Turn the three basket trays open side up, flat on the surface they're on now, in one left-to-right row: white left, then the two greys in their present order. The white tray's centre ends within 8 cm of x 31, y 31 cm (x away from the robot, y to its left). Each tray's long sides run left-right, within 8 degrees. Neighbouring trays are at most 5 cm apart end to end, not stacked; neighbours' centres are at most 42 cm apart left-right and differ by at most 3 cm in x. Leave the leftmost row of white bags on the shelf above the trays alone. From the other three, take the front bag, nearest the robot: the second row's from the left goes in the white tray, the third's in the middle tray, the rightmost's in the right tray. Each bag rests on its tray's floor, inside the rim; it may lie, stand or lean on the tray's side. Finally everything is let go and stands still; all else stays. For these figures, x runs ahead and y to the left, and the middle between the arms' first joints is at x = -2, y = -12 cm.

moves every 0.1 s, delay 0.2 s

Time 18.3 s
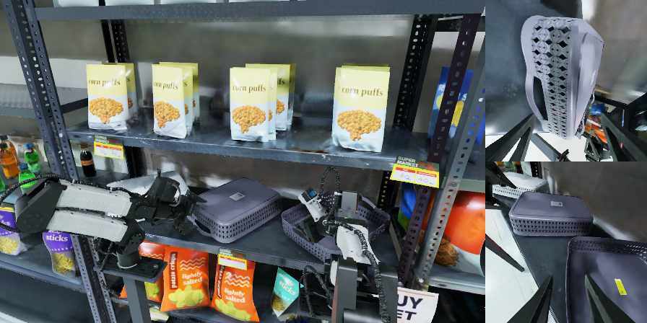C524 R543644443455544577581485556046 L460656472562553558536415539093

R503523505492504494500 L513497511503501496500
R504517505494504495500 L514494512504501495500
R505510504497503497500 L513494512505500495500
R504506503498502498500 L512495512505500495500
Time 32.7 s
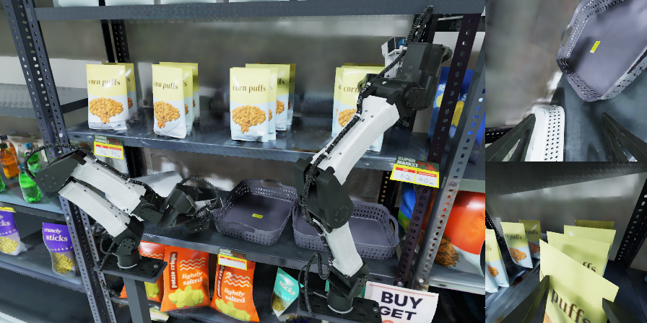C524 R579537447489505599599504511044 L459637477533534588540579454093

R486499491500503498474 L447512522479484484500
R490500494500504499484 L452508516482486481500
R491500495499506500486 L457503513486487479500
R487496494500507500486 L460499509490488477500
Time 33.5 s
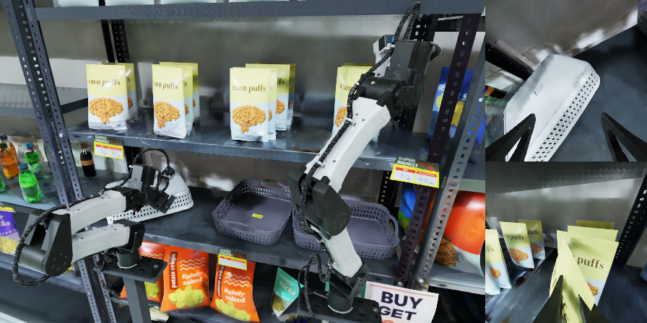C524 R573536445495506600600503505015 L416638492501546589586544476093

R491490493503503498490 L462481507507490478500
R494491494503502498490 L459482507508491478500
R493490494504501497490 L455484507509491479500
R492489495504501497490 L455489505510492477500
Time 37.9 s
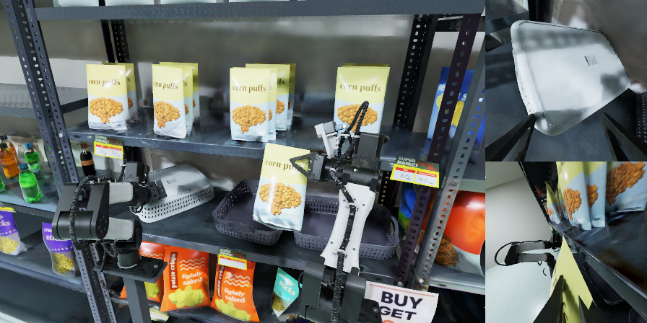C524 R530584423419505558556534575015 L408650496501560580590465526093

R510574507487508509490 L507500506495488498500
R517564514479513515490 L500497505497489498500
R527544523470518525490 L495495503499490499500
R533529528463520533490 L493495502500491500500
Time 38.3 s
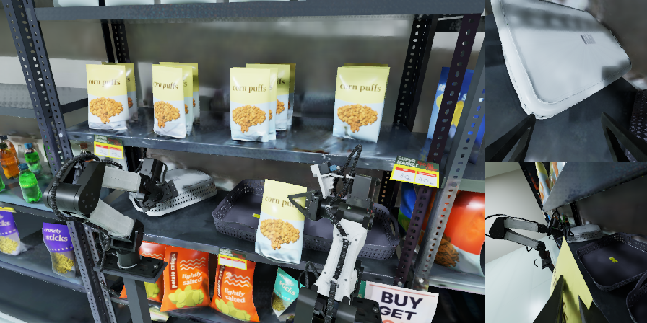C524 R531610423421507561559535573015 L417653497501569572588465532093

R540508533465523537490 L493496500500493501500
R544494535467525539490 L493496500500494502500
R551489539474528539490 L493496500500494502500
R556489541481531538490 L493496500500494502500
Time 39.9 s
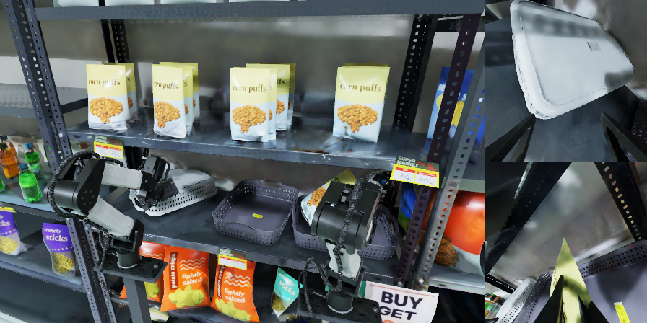C524 R582621465510502599578562491014 L416652498495569572585465540093

R472495516503473458490
R471492515505471462490
R475492511507475469490
R478493507509479474490
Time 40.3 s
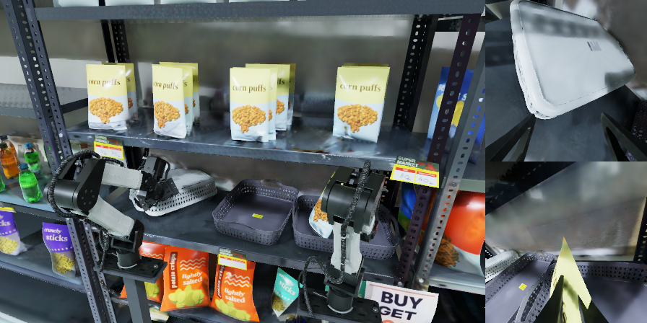C524 R578627470493507599596526505014 L416652498495569572585465540093

R486501502506487485490
R492504500504494492490
R495501499503497496490
R496501498
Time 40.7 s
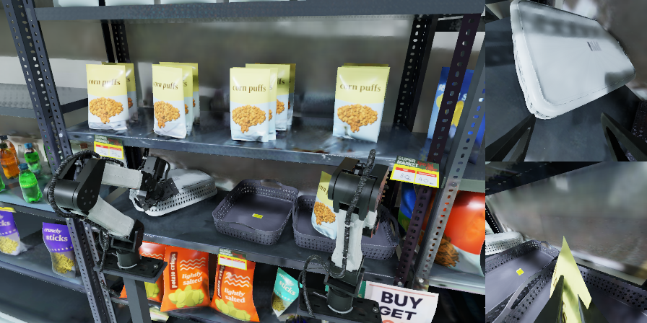C524 R575628472477506597597504523014 L416652498495569572585465540093

R496501497501498499540
R496501497500498500540
R496502497500498501539
R496505497498498502513
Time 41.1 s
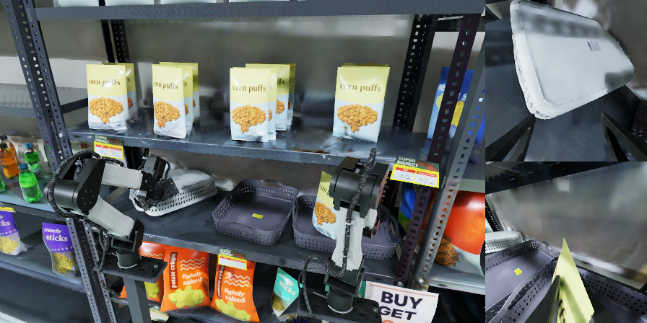C524 R575627473477504597597501523038 L416652498495569572585465540093

R496506497498498502506
R497507497497499502500
R498507498497500502500
R499507498497500502500
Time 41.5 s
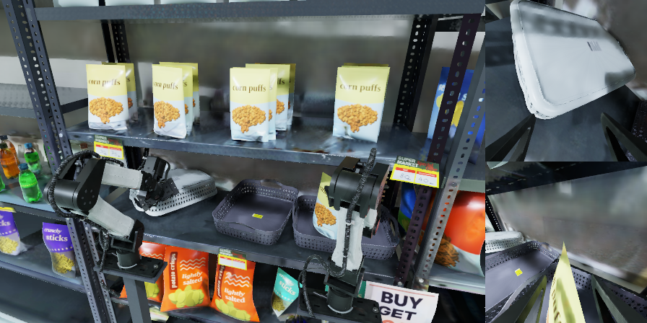C524 R574627472475503597597500525064 L416652498495569572585465540093

R498506498497499502500
R498505498498499502500
R497508492497498502500
R496510486496497503500
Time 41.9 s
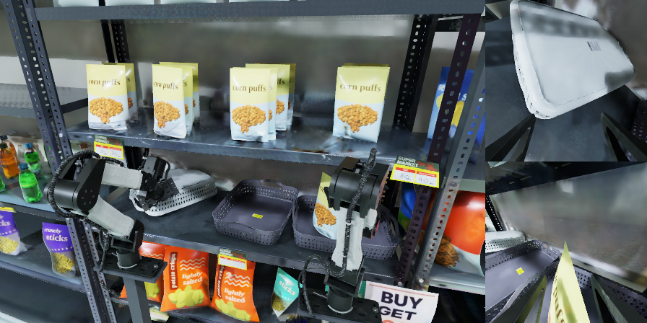C524 R574627472475504597597501525064 L416652498495570572585465540093

R500508478497498502500
R505502472
R508498470501499499500
R509495471
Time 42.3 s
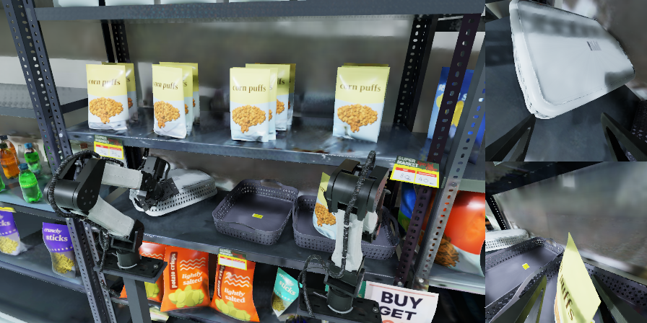C524 R574630466473506596596504526064 L416652498495570572585465540093

R508496479501499499500
R506498486500500500500
R502501493
R501502496
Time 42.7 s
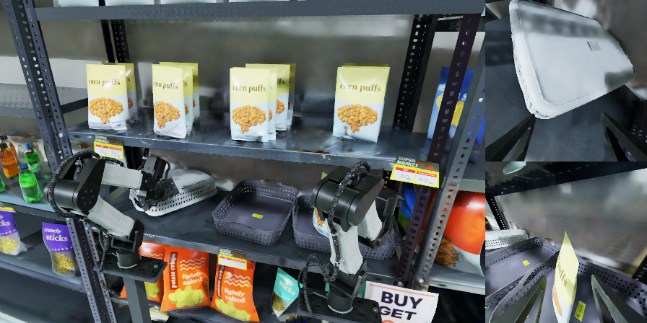C524 R577627459475504597597501525064 L416652498495570572585465540093

R501502498
R502502499
R502501499
R502502499
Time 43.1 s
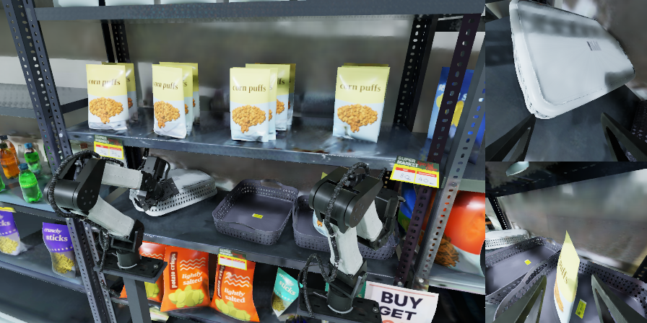C524 R577628458474504596597502526064 L416652498495570572585465540093

R502501499
hold
hold
hold
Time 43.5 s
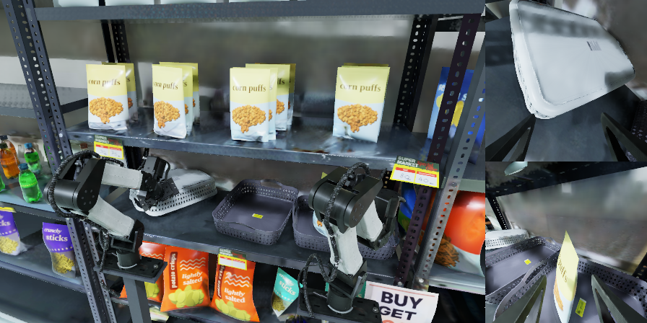C524 R577628458475505597597503525064 L416652498495570572585465540093

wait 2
R502502501499503501500 L493495500502497499500
R503505502497506502500 L487490499504495499500
R502509500495508503500 L477486499508490499500
R500512499493510503500 L469485498511486499500
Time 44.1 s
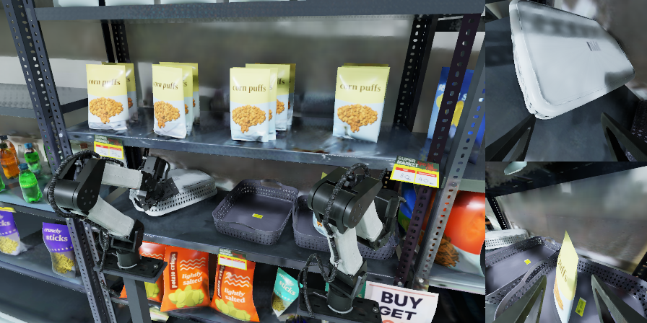C524 R577628458475505597597503525064 L415652498495569572585465540093

R498516498491512504500 L463490501511485500500
R497519499489512505500 L458491506512485500500
R497522498486514507500 L458494512514488499500
R498525498484515508500 L462495516516492497500
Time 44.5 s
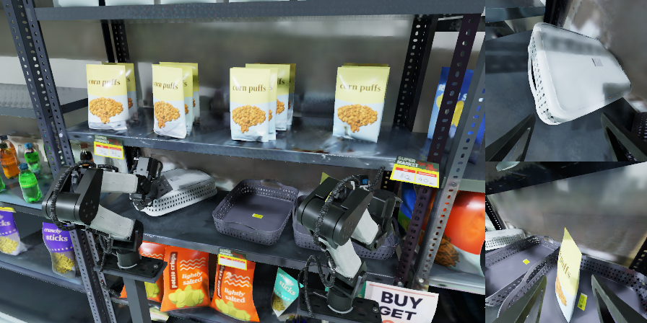C524 R575629456482509598598505518064 L406649498486562577577458548093

R495521498484516508481 L472491520516503496500
R493518499484516507481 L481483525516511495500
R487515501484516507491 L491485520511520492500
R483510502485516506500 L500490513506527490500
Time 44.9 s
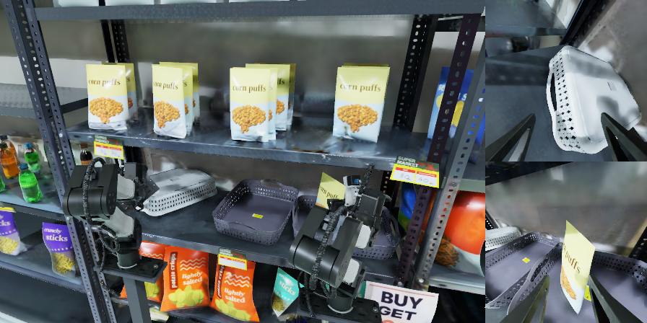C524 R570631456489517598599508510050 L394651500480555581570450552093

R479506506486515505500 L505489509504530486500
R480503509486516503500 L509484509505532484500
R478498513490517502500 L511486507506529477500
R476492517494518502500 L512493503504525470500
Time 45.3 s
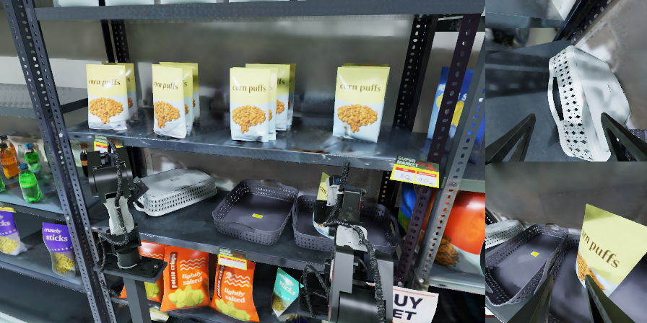C524 R557635456489530595599513508046 L388654503500555583568439541093

R473491517495520500500 L513500500502520468500
R472489517497522498500 L511500500502516469500
R469483519501524497500 L510498501501512477500
R467480519503525497500 L508497501500508483500
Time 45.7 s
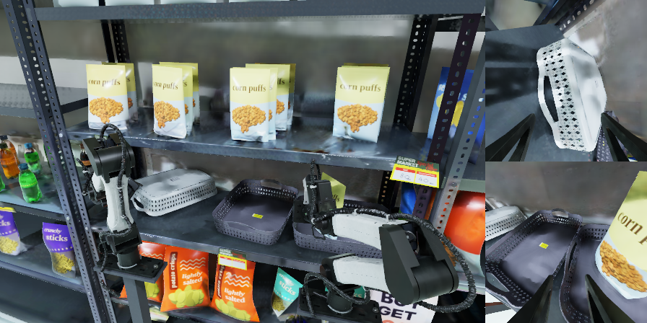C524 R541639458491545589599512504046 L388655505528549582554421529093

R466478520506525497500 L506494501500505489500
R464477519507524497500 L504495500500503492500
R462478519509524496500 L503496499500502493500
R459481518509523495500 L502496499499502494500
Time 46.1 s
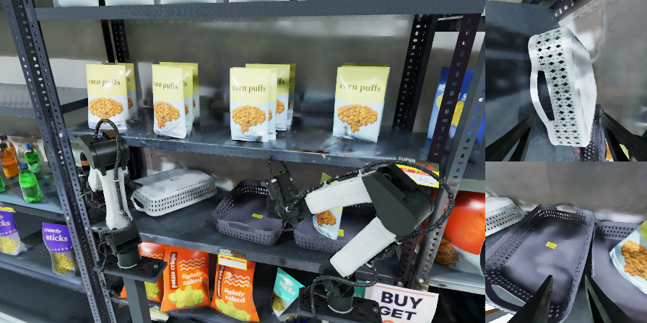C524 R524639463504551586600504493046 L390657506540544580545414525093

R457485517510521493500 L501496499500502495500
R457488516511520491500 L500496499499501496500
R457490515512518490500 L500497499499501496500
R456493514513516489500 L502499499499501497500
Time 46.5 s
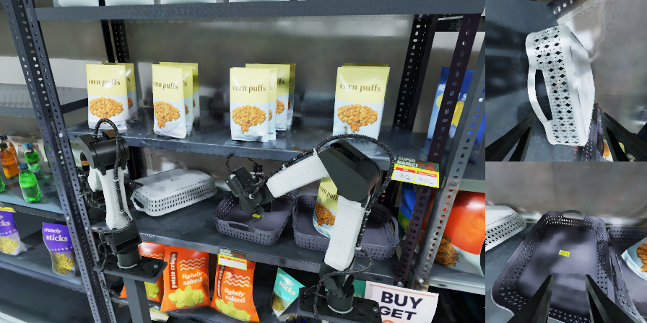C524 R505636470518548586598499480046 L390656506541543580543413524093

R459495514513515488500 L502500499
R461498515513513488500
R465503516509511490500
R468509515506509491500
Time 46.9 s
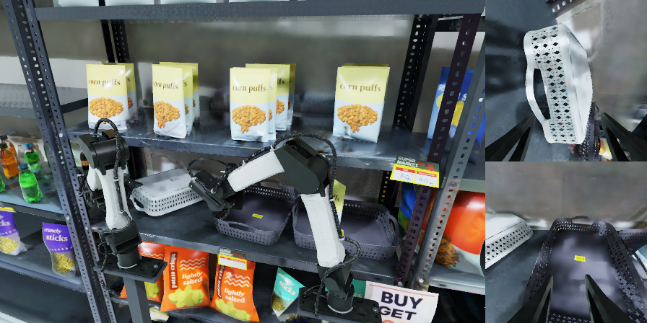C524 R485637479532540586594495467046 L391656506544542579541412524093

R474511515502507492500
R478513515500506492500
R485512514498505493500
R488512513496504494500
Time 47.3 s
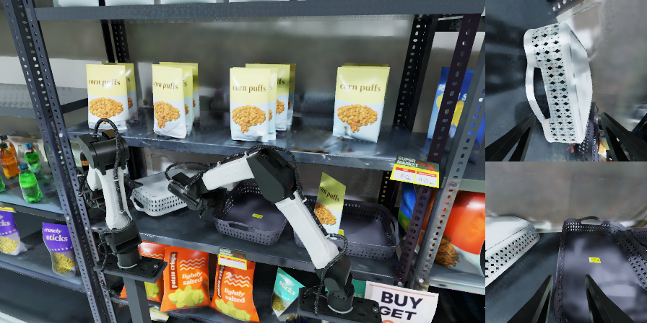C524 R474640485537539584592495462046 L391656506544542579541412525093

R497511507496503494500
R505509504496503495500
R509509501497503494500
R506508501499502495500
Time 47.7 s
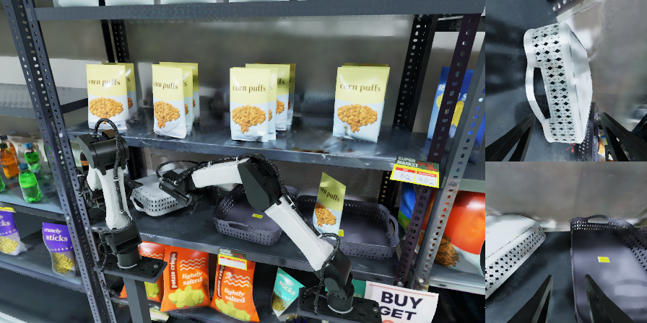C524 R468641489539543582591493460046 L391656506544542579541412525093

R503507500500502495500
R503508500501502495500
R503508500501502495500
R502509501502502496500
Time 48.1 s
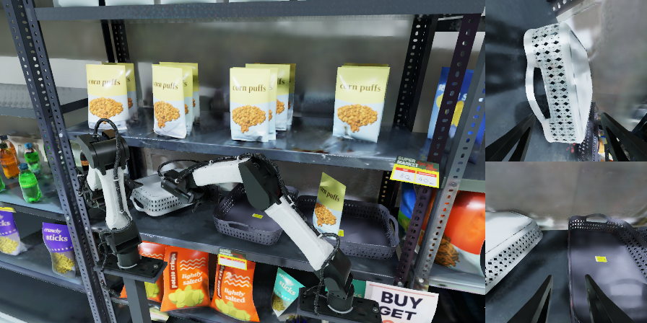C524 R469641489540544581591491460046 L391656506544542579541412525093

R502507501502501496500
R502502501502501497500
R502497501503501498500
R502496501503501498500
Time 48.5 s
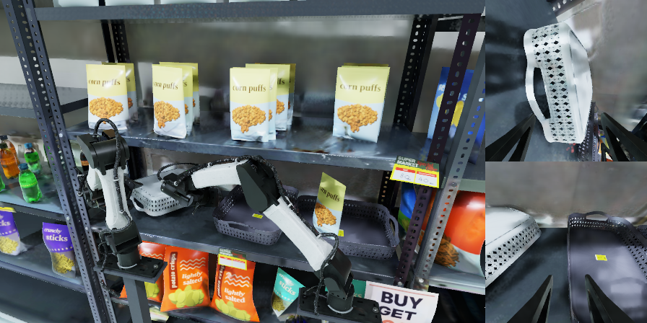C524 R469644489541544580591489459046 L391656506544542579541412525093

R501497500
R500498500
hold
hold
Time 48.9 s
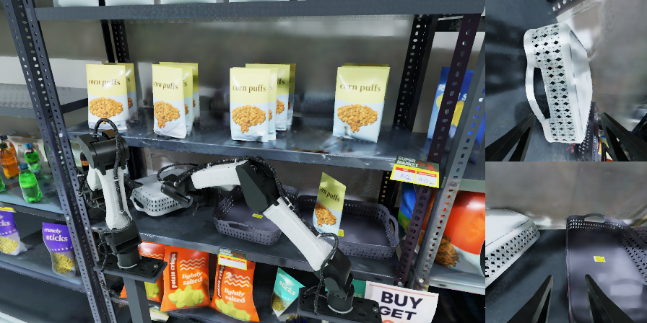C524 R470643489543542580590488458046 L391656506544542579541412525093

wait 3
R499507499498499501500 L500500503
R499513499496499502500 L501501505500500502500
R500521499492499504500 L502502509
R500528500489499505500 L503503512
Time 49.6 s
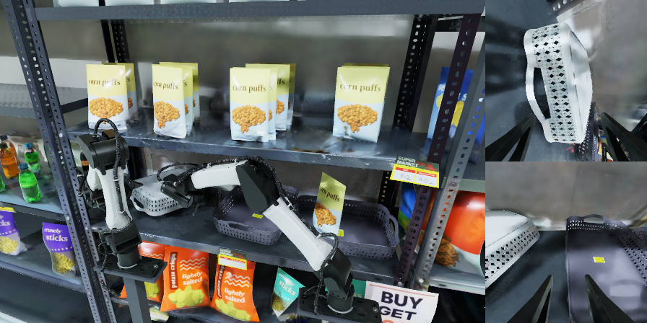C524 R470643490543541580590488458046 L391656506544542579541412525093

R502534501486499506500 L504502513
R504536503485500507500 L504501512
R504533503487500506500 L501499509501499501500
R503530502489500505500 L500498507
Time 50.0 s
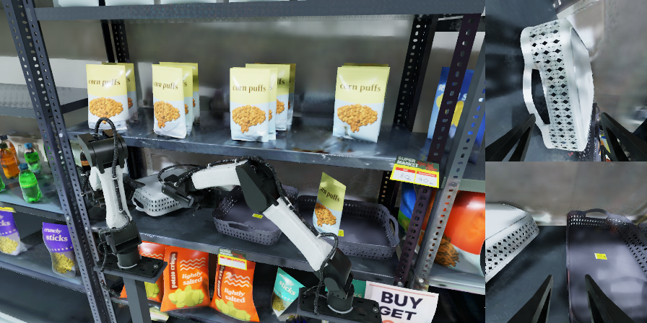C524 R470646489542547578590488459046 L392657508544543579541412525093

R500524500492499504500 L499499504
R498519499493499504500 L499498503
R498516499494499503460 L500499503
R499514500495499503460 L500499503
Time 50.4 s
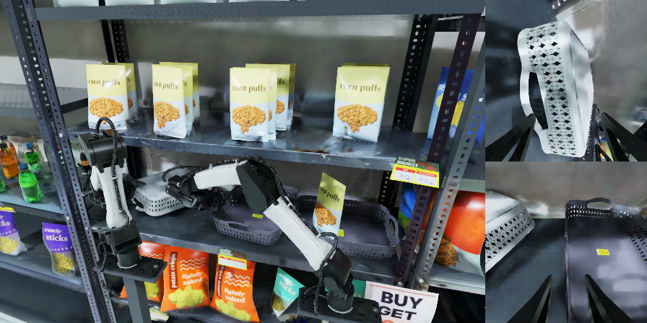C524 R472651490541553574590488459046 L392657510544543579541412525093

R499512500496499503477 L500499502
R499511500496499503500
R500509501497499502500
R500508500497499502500
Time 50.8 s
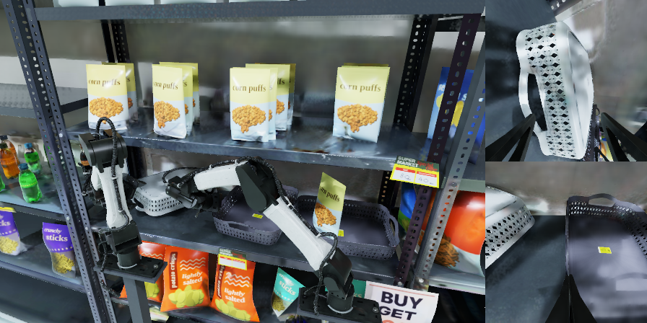C524 R471652490541555573590488459000 L392657510543543579542412525093

R501507499496499501500
R502507498496500501500
R502507498496500501500 L500500500501500499500
R502507498496500501500 L501500502
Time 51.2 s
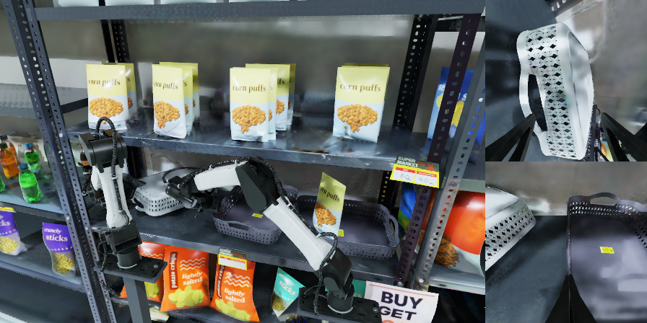C524 R471653490540555574591489459000 L392657510543543579542413525093

R502507498496500501500 L501500504
R502507498496500501500 L504501506
R502507498496500501500 L505502508
R502507498496500501500 L505502511501500500500
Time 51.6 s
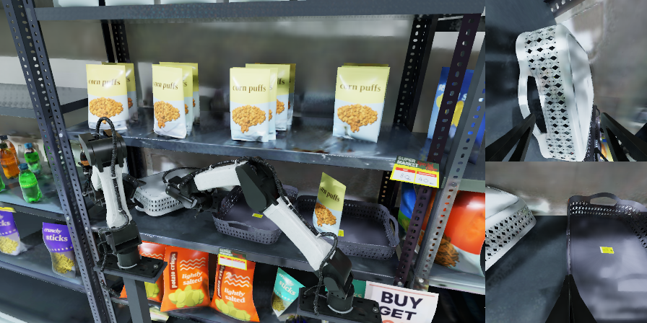C524 R471653490540555574591489459000 L392657511543542580541412524093

R502507498496500501500 L504501512502499499500
R502507498496500501500 L503501513503499499500
R502507498496500501500 L503501513503498499500
R502507498496500501500 L503502512503499499500
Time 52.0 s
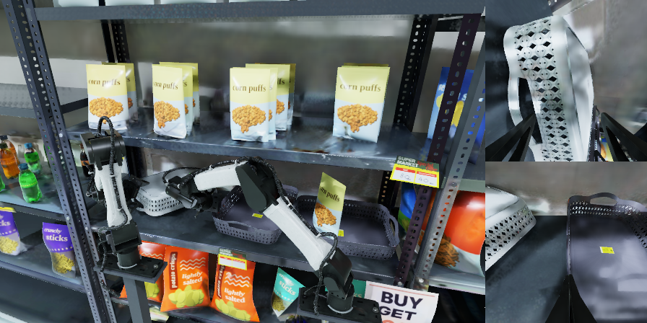C524 R471653490540555574591489459000 L395658514545542579540412524093

R502507498496500501500 L504502511502499498500
R502507498496500501500 L503501509502499497500
R502507498496500501500 L503499508502498496500
R502507498496500501500 L503496504502499493479
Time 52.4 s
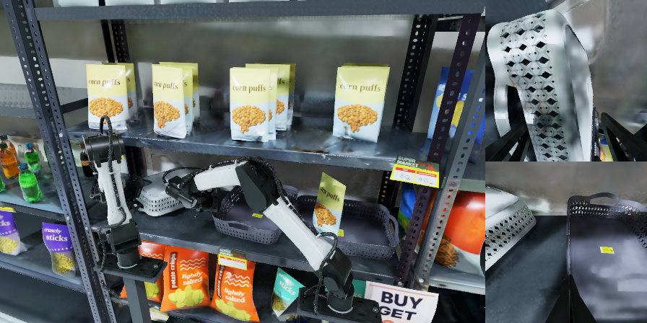C524 R471653490540555574591489459000 L397660518546539580538410522093

R502507498496500501500 L505495499502500490479
R502507498496500501500 L504491495503499487460
R502507498496500501500 L503486491504499484460
R502507498496500501500 L500478490506499483460
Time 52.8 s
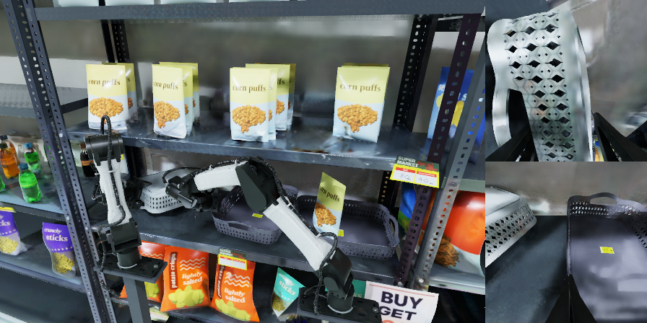C524 R471653490540555574591489459000 L397659520546536581532408523068

R502507498496500501500 L495475491506498483460
R502507498496500501500 L494477494506498488460
R502507498496500501500 L496480496506498491460
R502507498496500501500 L499488495504499495460
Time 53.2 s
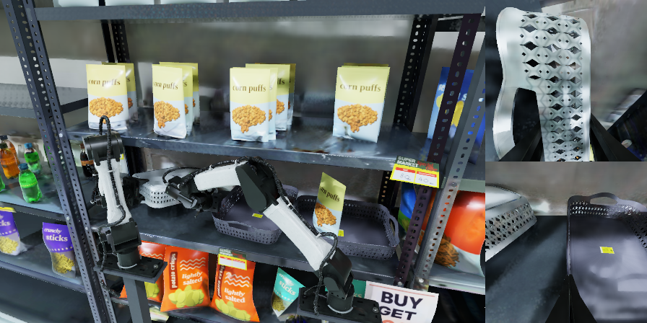C524 R471653490540555574591489459000 L398653520550524583515403519053

R502507498496500501500 L501493494503500497460
R502507498496500501500 L501495494503501499460
R502507498496500501500 L501496494503501500460
R502507498496500501500 L502496494
